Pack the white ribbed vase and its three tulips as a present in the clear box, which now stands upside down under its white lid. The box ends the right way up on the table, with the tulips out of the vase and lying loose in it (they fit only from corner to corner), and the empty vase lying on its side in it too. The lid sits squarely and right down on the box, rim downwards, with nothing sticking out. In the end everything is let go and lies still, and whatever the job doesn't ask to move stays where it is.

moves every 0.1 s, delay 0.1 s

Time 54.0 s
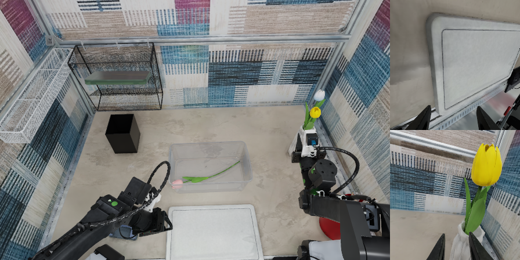C551 R594664380509489599597480489028 L471702310552585501585448503053

R514482489511505504500
R510482490510504503500
R508483491509503503500
R506484492508502502500
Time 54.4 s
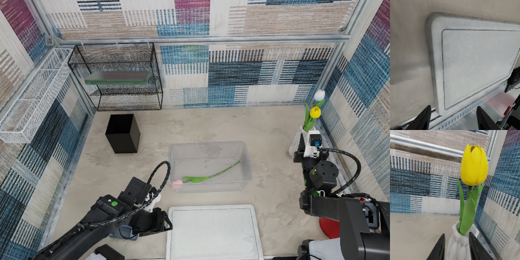C551 R596664379511487599597482486028 L471702310552585501585448503053

R506484492508502502500
R506485492508502502500
R505484492508502502500
R504485492508502502500
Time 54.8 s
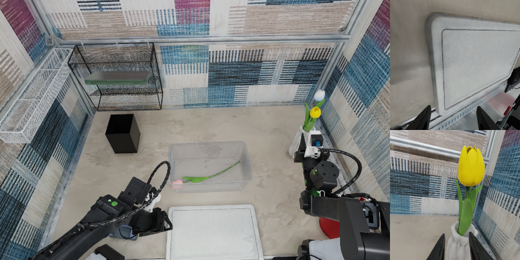C551 R597663379512486598597483486028 L471702310552585501585448503053

R502487494506501501500
R502490496505501500500
R501493498503501500500
R500497499
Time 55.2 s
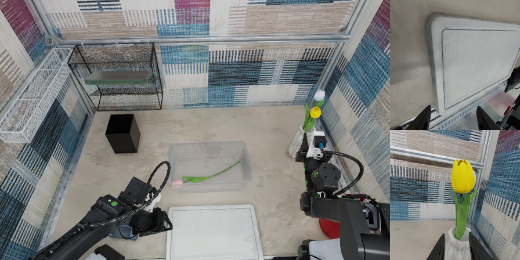C551 R597660377513481597597485484028 L471702310552585501585448503053

hold
hold
R499503500
R499503501
